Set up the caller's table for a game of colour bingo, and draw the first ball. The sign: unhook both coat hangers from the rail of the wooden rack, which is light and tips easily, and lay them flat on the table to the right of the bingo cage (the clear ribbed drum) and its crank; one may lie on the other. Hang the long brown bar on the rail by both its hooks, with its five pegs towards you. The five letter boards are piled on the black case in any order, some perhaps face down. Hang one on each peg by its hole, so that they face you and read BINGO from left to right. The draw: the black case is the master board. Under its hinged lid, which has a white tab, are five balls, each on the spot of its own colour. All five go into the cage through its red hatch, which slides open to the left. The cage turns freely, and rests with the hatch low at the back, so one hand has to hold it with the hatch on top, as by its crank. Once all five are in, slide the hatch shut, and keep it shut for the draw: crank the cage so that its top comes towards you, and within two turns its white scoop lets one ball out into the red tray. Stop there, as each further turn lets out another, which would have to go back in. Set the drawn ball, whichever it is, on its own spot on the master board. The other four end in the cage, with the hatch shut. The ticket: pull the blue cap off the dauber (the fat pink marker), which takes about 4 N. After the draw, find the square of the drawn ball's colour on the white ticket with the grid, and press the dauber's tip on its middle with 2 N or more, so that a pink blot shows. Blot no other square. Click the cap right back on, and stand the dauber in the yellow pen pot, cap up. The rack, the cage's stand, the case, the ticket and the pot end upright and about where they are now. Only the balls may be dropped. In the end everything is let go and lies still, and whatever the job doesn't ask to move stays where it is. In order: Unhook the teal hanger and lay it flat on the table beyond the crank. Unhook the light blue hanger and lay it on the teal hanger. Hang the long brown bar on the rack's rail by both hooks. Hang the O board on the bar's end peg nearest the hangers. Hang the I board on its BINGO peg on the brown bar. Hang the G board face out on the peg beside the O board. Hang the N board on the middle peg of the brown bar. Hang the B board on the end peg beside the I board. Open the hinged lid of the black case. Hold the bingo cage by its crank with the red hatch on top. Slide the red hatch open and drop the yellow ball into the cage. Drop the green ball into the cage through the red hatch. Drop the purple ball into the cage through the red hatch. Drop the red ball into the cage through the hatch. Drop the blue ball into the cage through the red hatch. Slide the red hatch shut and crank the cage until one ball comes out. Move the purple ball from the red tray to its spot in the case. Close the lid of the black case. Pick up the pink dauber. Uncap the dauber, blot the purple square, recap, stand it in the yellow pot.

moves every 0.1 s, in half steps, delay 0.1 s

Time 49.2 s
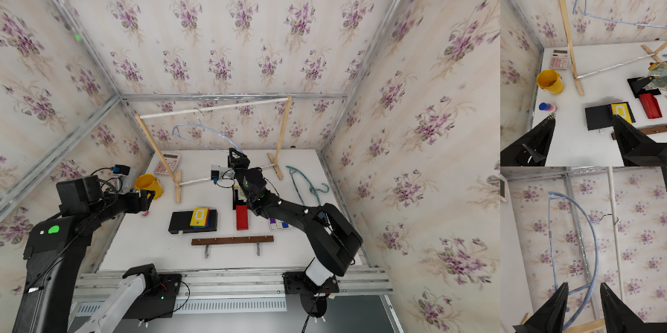C550 R479617370454482587522403491044 L401627327503564576600502494079

R492468511506498506500
R496468507506498506500
R499470504506498506500
R500470503506498506500
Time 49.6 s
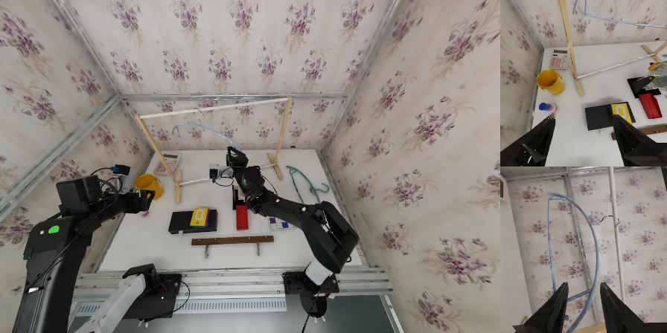C550 R478617371454482587521403491044 L401627327503564576600502494079

R500470503506498506500
R500470503506500506500
R501474501504500504500
R501484501
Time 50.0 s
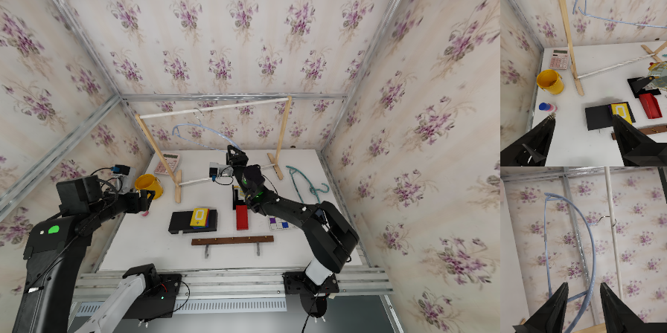C550 R478614372454480586523403490044 L401627327503564576600502494079

R501494499
R501496499
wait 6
R492486514500498503500
R482476530
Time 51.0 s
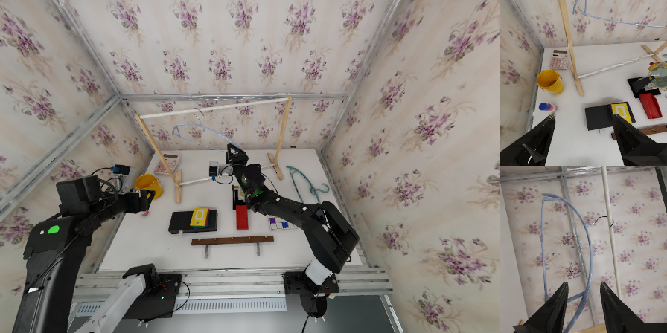C550 R478613372454479586523403489044 L401627327503564576600502494079

R475470543501498504500
R474488547
R479514536493498499500
R481522531491498497500
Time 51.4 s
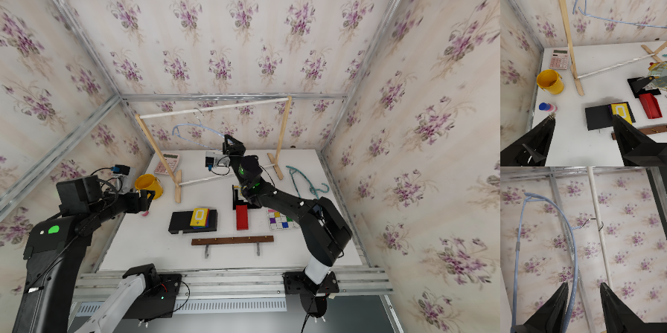C550 R475605377454474585526405485044 L401627327503564576600502494079

R483520529493498499500
R483512529
R488514521
R489516520
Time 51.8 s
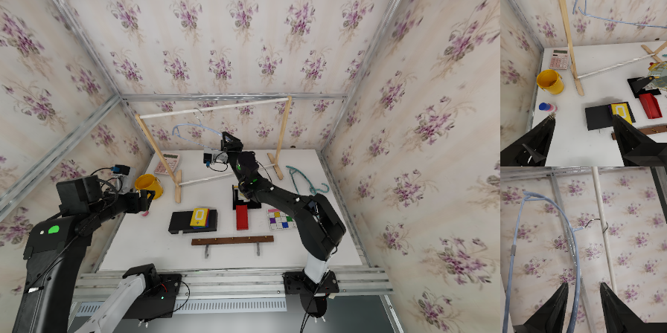C550 R473605381454475585526404486044 L401627327503564576600502494079

R489516520
R488516524
R488518524
R488518521
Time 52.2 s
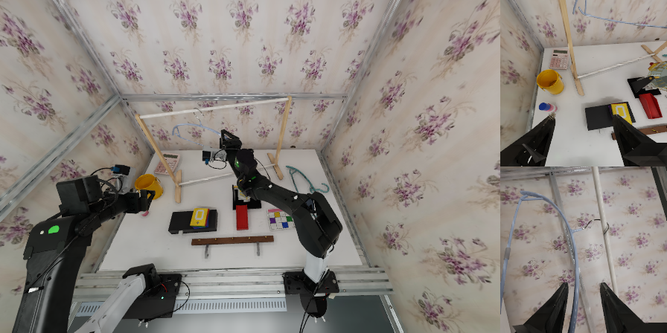C550 R471604383454475585526404486044 L401627327503564576600502494079

R490520516494498497500
R495520511
R497520509
R497518509
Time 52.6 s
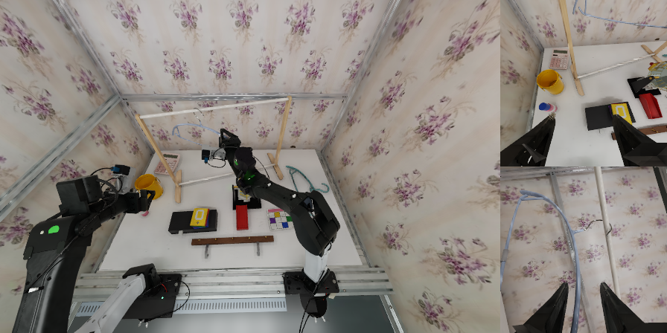C550 R470605385454476585526404487044 L401627327503564576600502494079

R496518507
R496516507
R497516506497500500460
R497512506497500500460
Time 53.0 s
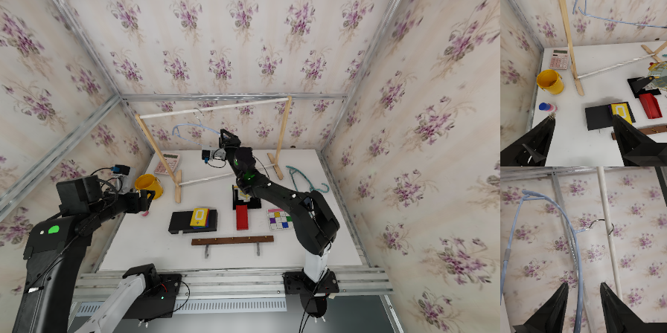C550 R470606385453477585525404488035 L401627327503564576600502494079

R500506503499500501475
R500514503497500497493
R499510501499500499493
R499510501499500499493
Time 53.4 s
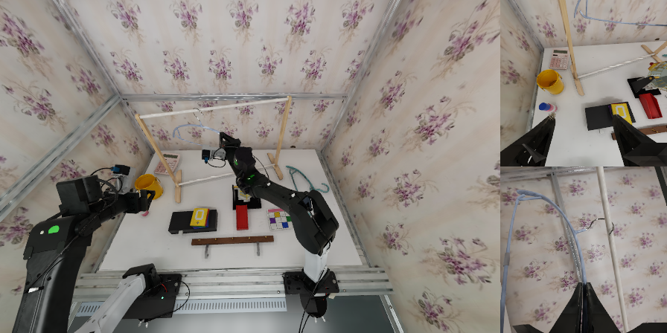C550 R470606385453476585526404488007 L401627327503564576600502494079

R500510503
R499510501
R499510501
R499510501
R500508500
R500508500
R501508501
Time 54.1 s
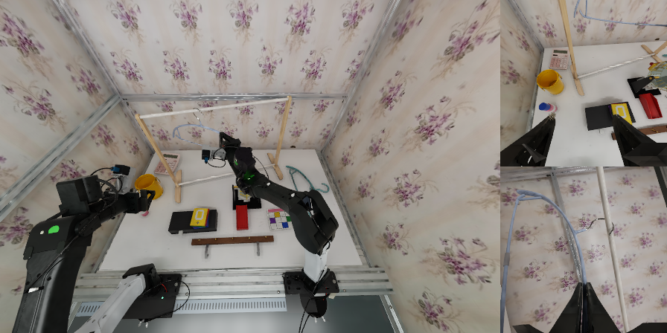C550 R470606385453476585527404488007 L401627327503564576600502494079

R500508500
R500508500
R500508500
R500508500
R501508501
R500508500
R499508501
R499506501
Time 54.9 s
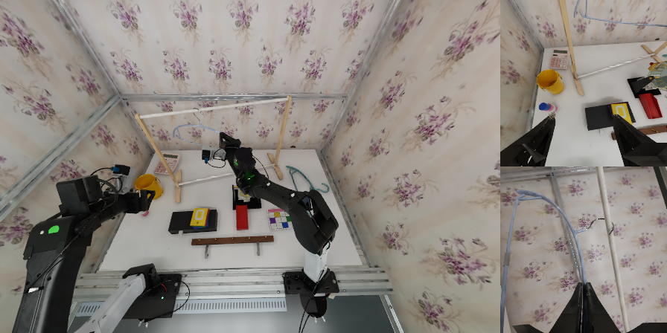C550 R470606385453476585527405488007 L401627327503564576600502494079

R499506501
R499506501
R499506501
R499506501
R499506501
R499506501
R499506501
R499506501
R499506501
R499506501
R497498497497508497493
R494492492497514497493
R491484489497520497493
R496474487499524499493
R496470487500526497493
R497466486501526499493
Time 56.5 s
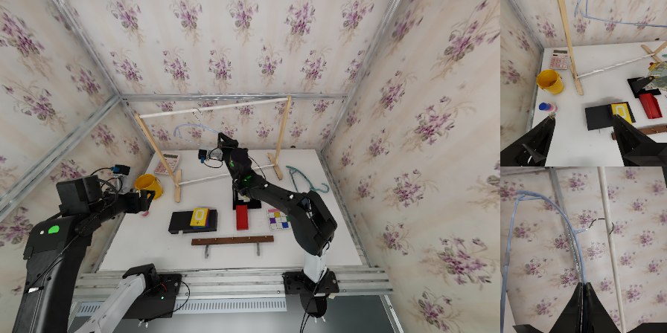C550 R469605384459478588525404488007 L401627327503564576600502494079

R494460489503528500493
R493456493504528501494
R490452499507526504493
R489450503509524506493
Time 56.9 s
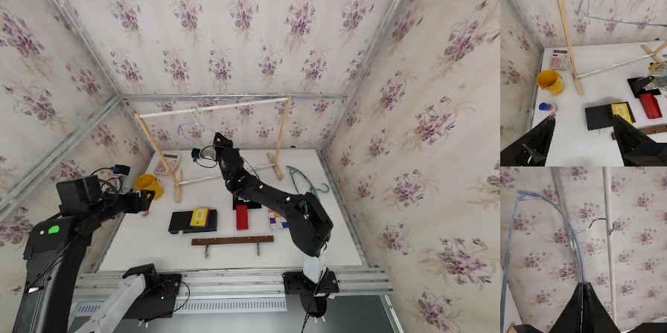C550 R466604383468481593520403487007 L401627327503564576600502494079

R490448510509520508493
R490446516509516508493
R490446519510510510493
R490448519509506511494
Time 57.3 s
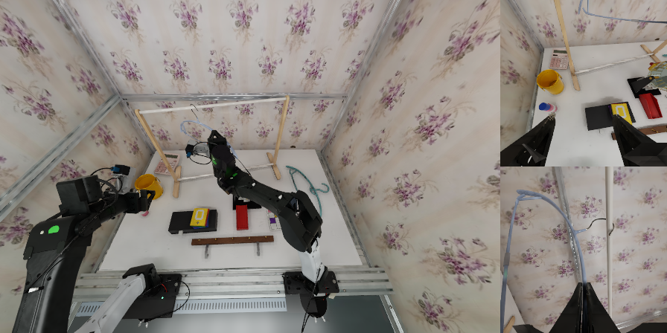C550 R463603386475482595516402486007 L401627327503564576600502494079

R492450514510504513493
R493452510510502513493
R496454507512502514494
R496456507512502514493
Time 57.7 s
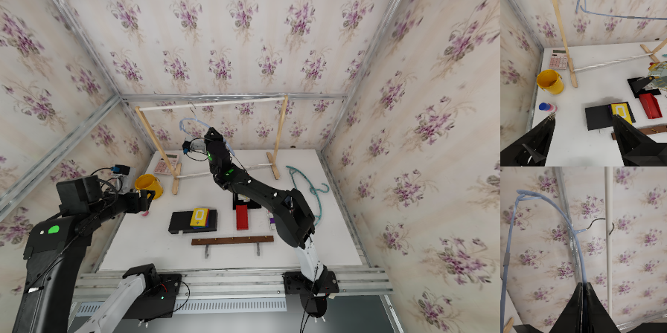C550 R460602389476483596515402486007 L401627327503564576600502494079

R497458509512502514494
R497458511510502513493
R500460508510502513494
R504458504510502513493
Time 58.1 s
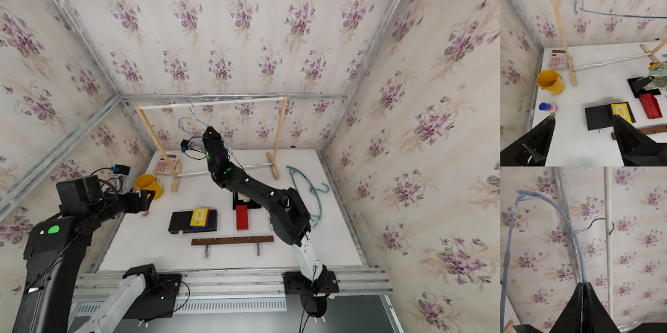C550 R458602391477482596516402486007 L401627327503564576600502494079

R508460500510502513493
R510458498510502513493
R510458498510502513494
R510458498510502513494
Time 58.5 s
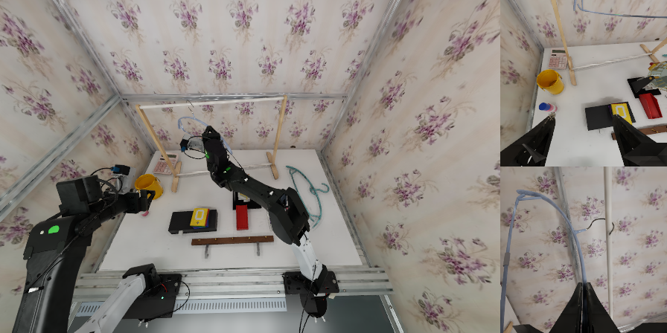C550 R458602391477482596516402486007 L401627327503564576600502494079

R510460498510500513494
R511462497510500513494
R511462497509500511493
R510464496509500511494
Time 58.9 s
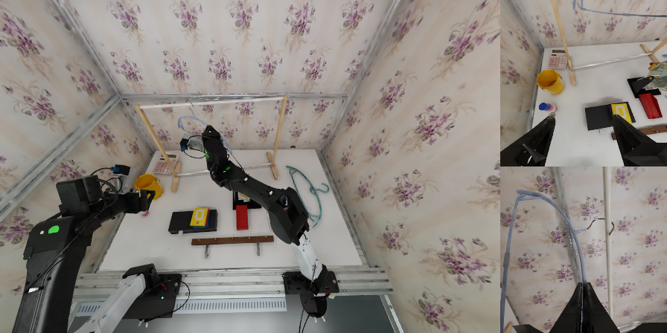C550 R458602392477482596516402485007 L401627327503564576600502494079

R506466494509500508494
R501474490507498507494
R498482490506498506494
R497490492
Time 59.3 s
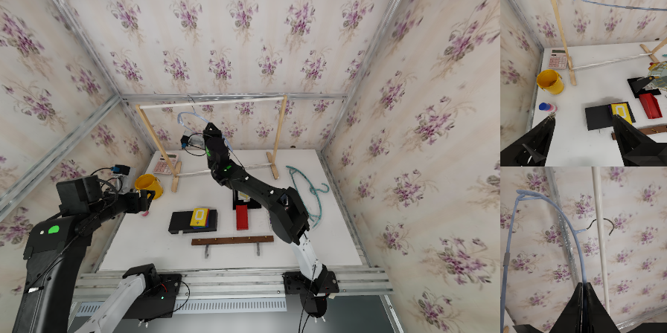C550 R459599392478478595519403482007 L401627327503564576600502494079

R497494494
R497498494
hold
hold
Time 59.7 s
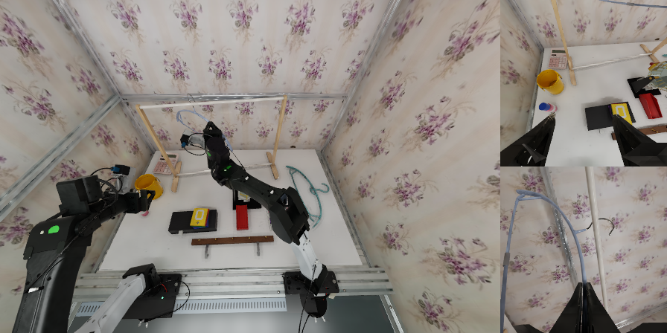C550 R460598392479477595521404481007 L401627327503564576600502494079

R500504503
R500508506
R500508508
R496510510
R495508511
R493504516
R493504518
R493506521
R495514520496500496494
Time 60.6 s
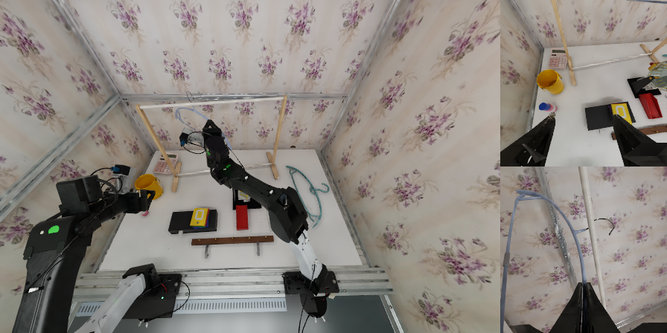C550 R459595392479475594522405479007 L401627327503564576600502494079

R495520517494500494494
R495526514494500494494
R495526514494498494493
R495526514494498494494
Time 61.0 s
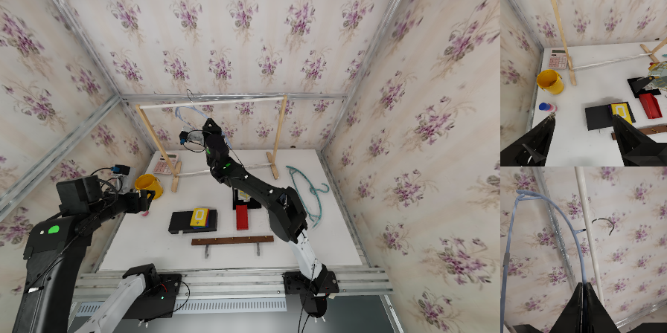C550 R459594393480474594523405479007 L401627327503564576600502494079

R495526514494498494494
R495522511494498494494
R493516507
R496504501
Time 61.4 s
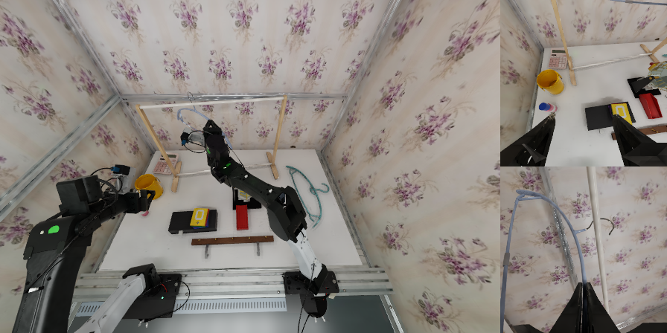C550 R459598395479477595520404481007 L401627327503564576600502494079

R499494499
R500490497
R501492499
R501494499
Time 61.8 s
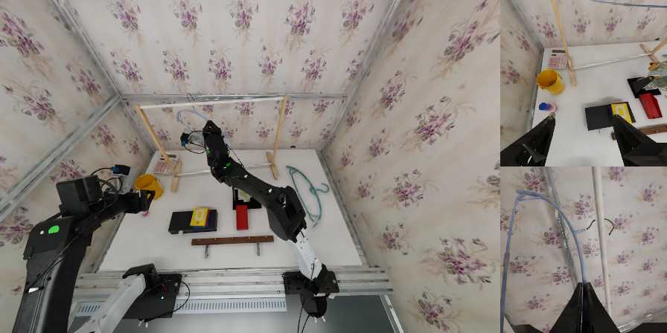C550 R458598395478478595520404482007 L401627327503564576600502494079

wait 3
R501492501
R500488503
R500484506
R500488508
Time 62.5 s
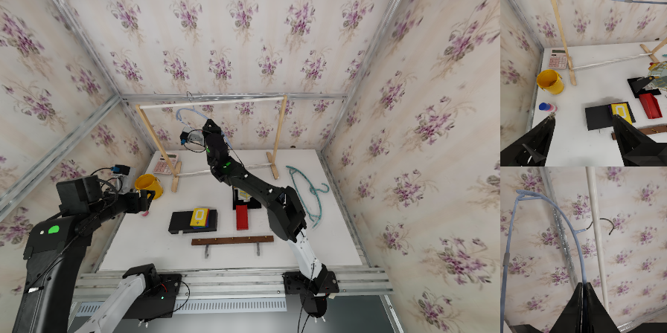C550 R459596395478477595521404481007 L401627327503564576600502494079

R497500514
R495508520
R492514526496500496494
R492518528496500496494
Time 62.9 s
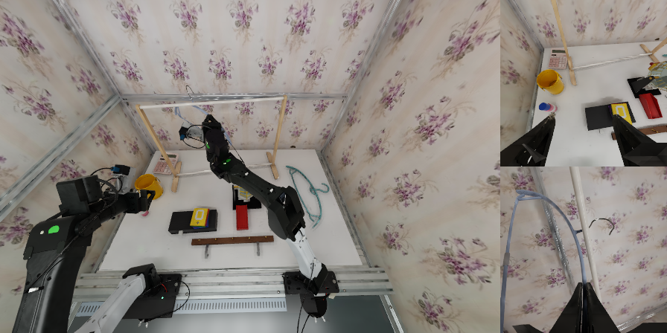C550 R459592396479475595522405480007 L401627327503564576600502494079

R492520528496500496494
R493520527496500496494
R492518523
R492518520
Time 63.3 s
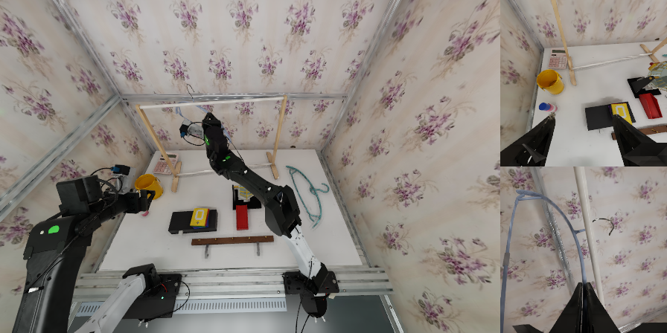C550 R458592400479476595522404480007 L401627327503564576600502494079

R492518520
R493518521
R493518518
R496520513
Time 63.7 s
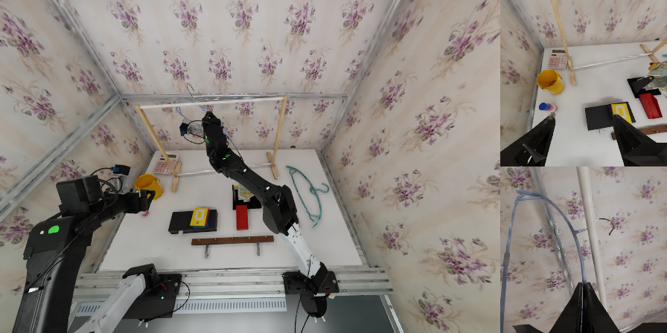C550 R458592402479475595522405480007 L401627327503564576600502494079

R494518509
R496516504
R496514504
R496516504
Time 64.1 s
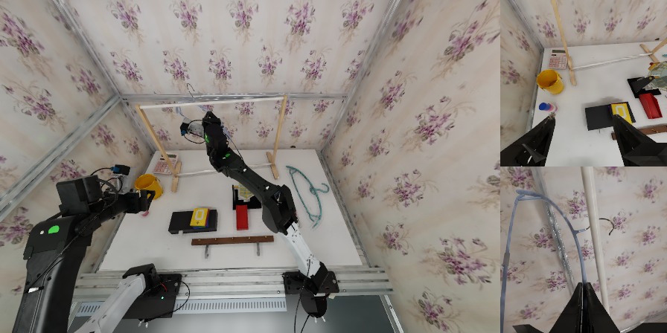C550 R458593403479476595522404481007 L401627327503564576600502494079

R496514504
R496514504
R497510503
R499504501
hold
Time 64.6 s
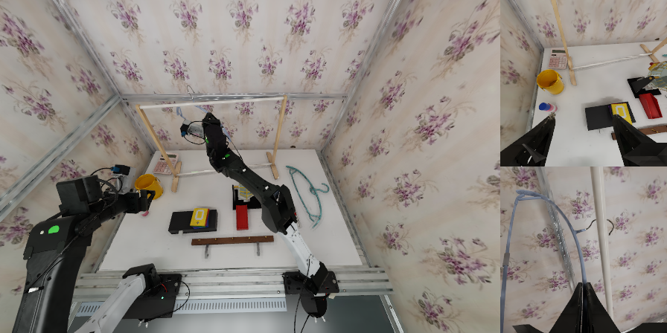C550 R457595404478478595521404482007 L401627327503564576600502494079

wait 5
R501514501
R501532501
R501550501
R503556500
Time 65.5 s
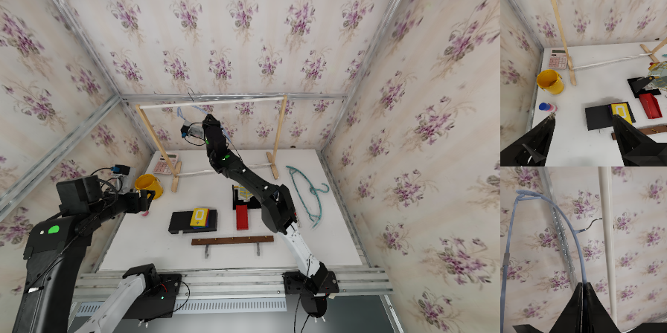C550 R457599405478479595520403483007 L401627327503564576600502494079

R506538494
R510518490509500508493
R511512491510500510493
R511514491510500510493
